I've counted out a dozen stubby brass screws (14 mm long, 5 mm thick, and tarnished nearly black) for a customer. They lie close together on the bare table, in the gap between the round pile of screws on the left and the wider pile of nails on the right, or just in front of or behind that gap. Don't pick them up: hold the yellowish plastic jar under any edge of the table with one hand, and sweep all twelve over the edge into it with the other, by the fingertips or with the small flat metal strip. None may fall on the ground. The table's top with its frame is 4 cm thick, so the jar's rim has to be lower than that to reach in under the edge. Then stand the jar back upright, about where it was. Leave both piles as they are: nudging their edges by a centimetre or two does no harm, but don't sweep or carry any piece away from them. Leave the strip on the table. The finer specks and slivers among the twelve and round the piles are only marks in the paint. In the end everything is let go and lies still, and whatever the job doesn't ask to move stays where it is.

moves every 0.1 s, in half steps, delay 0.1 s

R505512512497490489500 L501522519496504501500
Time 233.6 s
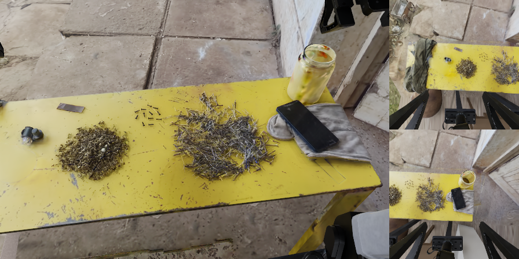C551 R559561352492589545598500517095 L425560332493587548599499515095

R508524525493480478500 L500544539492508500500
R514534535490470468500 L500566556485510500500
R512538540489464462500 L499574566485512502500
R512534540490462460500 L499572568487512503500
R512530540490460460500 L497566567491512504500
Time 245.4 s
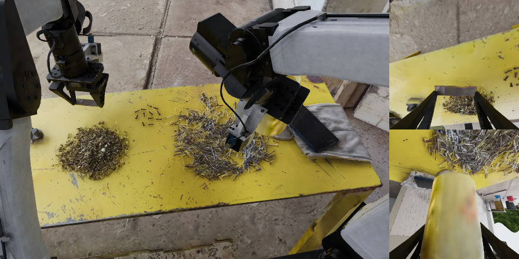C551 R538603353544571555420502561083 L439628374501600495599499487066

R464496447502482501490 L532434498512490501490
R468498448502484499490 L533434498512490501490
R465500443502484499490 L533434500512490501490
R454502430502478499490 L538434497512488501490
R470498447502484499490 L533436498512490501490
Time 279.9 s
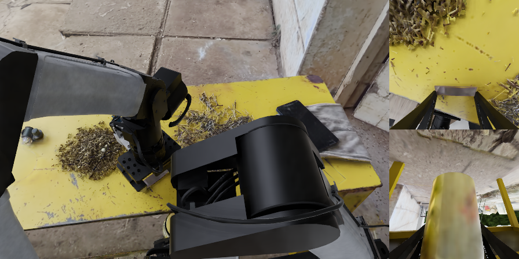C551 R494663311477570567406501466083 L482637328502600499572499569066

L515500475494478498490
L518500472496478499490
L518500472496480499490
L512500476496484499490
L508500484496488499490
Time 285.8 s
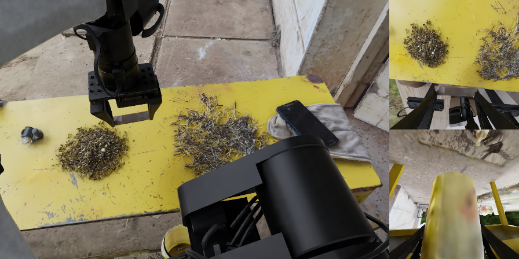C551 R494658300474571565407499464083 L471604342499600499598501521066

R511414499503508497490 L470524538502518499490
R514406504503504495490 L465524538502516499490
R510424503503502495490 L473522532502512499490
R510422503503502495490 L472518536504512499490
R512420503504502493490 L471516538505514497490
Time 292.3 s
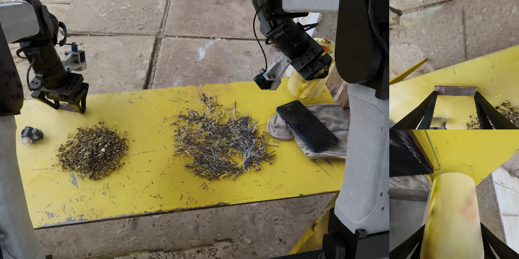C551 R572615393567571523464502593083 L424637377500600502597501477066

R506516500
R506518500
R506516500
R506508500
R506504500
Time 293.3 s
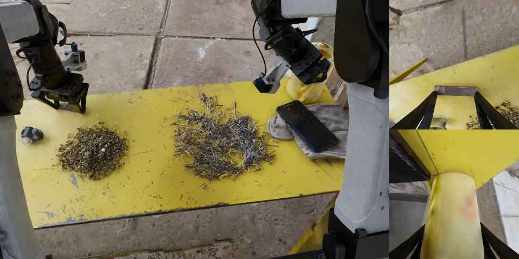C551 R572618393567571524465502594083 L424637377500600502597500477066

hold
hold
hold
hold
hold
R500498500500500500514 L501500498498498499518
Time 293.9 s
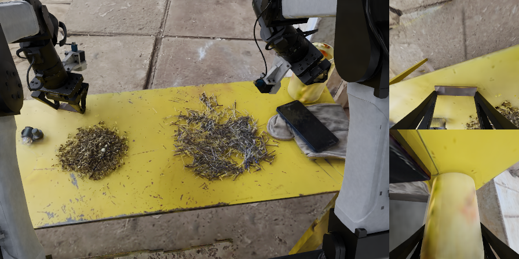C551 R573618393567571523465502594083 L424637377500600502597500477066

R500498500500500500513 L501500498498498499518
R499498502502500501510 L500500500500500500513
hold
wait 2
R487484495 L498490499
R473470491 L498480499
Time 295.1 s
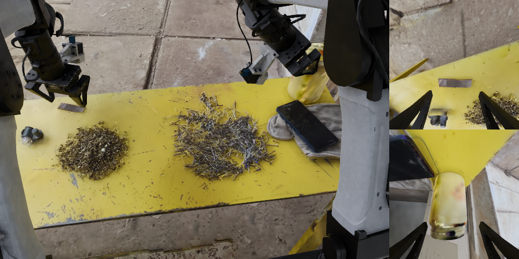C551 R560605392565571526465499593094 L424627379501600503597500477082

R482438464495504497500 L501408490
R504470468493504496500 L501434482
R506478479497502497500 L500446484
R503478488 L499450489
R502478492 L500454494
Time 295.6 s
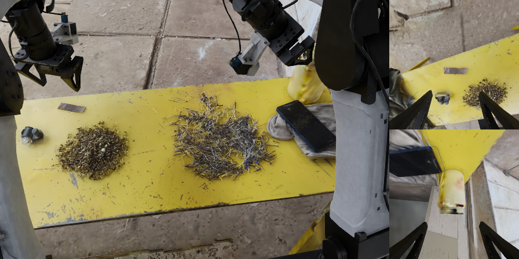C551 R557600388567571523466502594094 L424617378501600502597500477082

R502478494 L499456496
R499480496 L499458496
R498484499 L499464498
R499490502 L499474496
R499498502 L499482496
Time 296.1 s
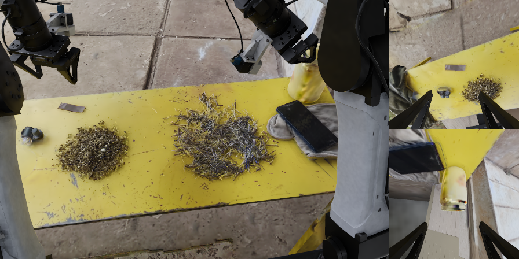C551 R557597387567571523466501594094 L424612378501600503597500477082

L499486496
L498488499
L498486501
L498490501
L498494499
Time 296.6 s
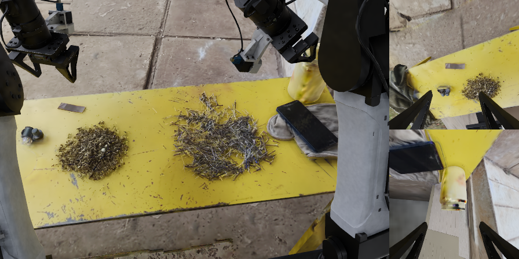C551 R557597387567571523466501594094 L424610378501600503597500477082

hold
hold
hold
hold
hold
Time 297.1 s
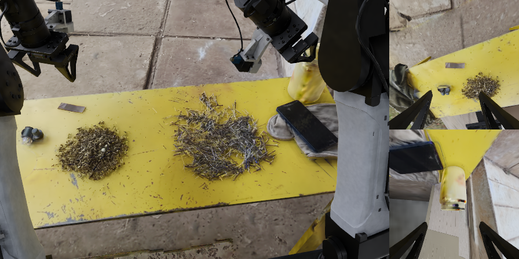C551 R557597387567571524466501594094 L424610378501600503597500477082

hold
hold
hold
hold
hold
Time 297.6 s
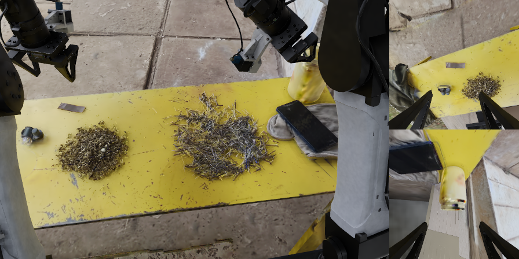C551 R557597388567571524466501594094 L424610378500600503597500477082

hold
hold
hold
hold
hold
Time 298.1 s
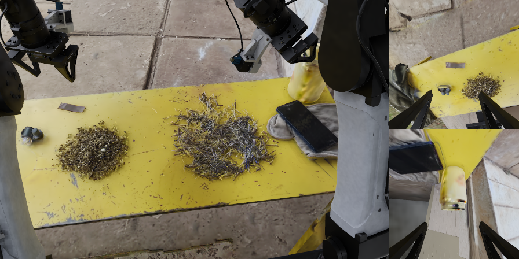C551 R557597387567571523466501594094 L424610378500600503597500477082

done
